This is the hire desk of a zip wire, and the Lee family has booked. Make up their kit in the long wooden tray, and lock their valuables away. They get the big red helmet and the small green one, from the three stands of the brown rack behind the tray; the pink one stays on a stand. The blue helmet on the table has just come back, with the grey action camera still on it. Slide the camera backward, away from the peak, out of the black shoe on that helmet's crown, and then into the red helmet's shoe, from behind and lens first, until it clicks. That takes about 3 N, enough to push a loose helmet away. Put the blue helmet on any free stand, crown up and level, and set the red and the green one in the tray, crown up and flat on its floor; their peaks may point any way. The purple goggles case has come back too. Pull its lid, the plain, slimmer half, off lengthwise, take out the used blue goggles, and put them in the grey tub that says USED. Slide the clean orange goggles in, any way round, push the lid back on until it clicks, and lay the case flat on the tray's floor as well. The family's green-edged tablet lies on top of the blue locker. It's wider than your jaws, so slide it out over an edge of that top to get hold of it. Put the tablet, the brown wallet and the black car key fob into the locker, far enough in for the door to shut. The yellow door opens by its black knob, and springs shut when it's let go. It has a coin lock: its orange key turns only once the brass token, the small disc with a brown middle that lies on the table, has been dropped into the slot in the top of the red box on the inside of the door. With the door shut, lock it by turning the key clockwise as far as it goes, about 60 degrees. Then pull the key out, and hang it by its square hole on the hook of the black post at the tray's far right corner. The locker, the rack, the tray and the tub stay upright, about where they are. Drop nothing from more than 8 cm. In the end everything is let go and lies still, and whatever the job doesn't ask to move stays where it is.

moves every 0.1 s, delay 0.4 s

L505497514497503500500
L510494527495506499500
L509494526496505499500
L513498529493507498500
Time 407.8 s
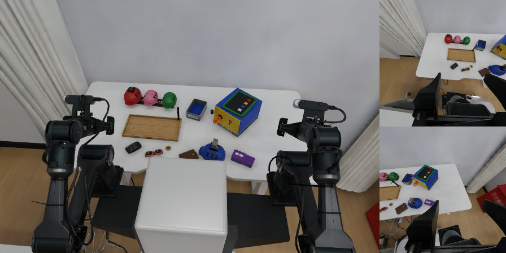C549 R585660390515567573598502479100 L421660395496567574600503502100

L517505532487508498500
L516506529488507497500
L517509531489507497500
L518512534490506497500
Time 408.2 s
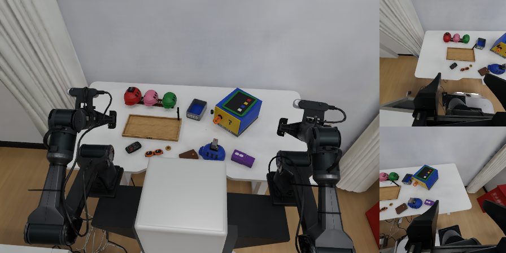C549 R585660390515567573598502479100 L423660401499571570600503499100

L519515538489507497500
L516511531492505497500
L516513530493504497488
L516517531493504497488
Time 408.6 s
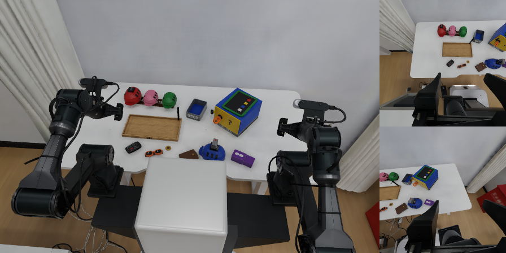C549 R585660390515567573598502479100 L427663409505582558600500491100

L518522534492504497494
L515517528494503497500
L516516530496503497500
L517517533497503497500
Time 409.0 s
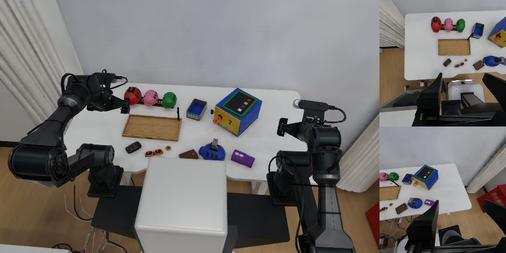C549 R585660390515567573598502479100 L432669419509588547599496487092

L519519537498503497500
L515514530499502497500
L515515530
L516517533
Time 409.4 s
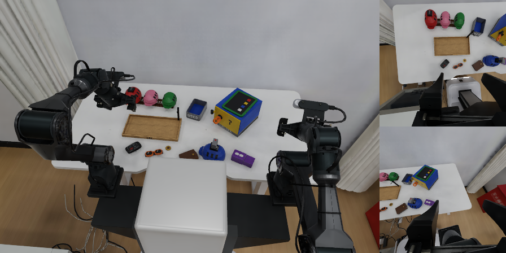C549 R585660390515567573598502479100 L436676428513591539599493485088

L518520537502501498500
L515515531502501497500
L516515531503501497500
L517517533503501498500
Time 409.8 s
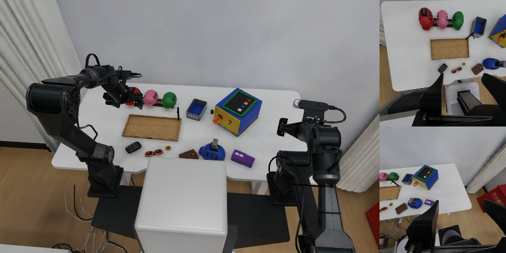C549 R585660390515567573598502479100 L440683438515592535598491483088

L518520537504500498500
L515516530504500499500
L515516531505500499500
L516518533505500499500
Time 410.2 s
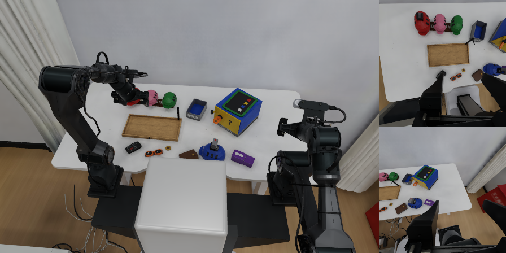C549 R585660390515567573598502479100 L444689448517592536598489482088

L518520537506500499500
L515516530506500499500
L515515530506500499500
L516517533507500499500
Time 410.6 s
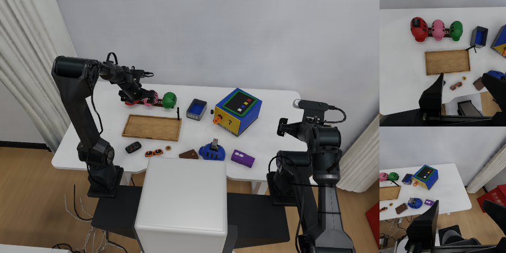C549 R585660390515567573598502479100 L448695458518591539598489482088

L518520537508499500500
L515516530507499500500
L515515531510498500500
L515517533513499501500
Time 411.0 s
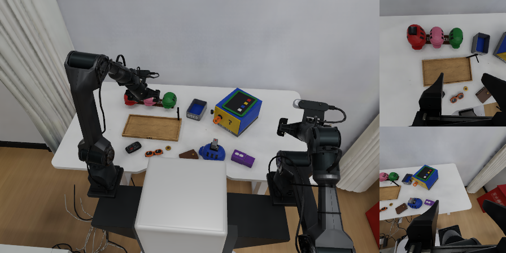C549 R585660390515567573598502479100 L453702467518588543598489481088

L513514529512499501500
L514515531511499500500
L515516534510499500500
L515516532509499500500
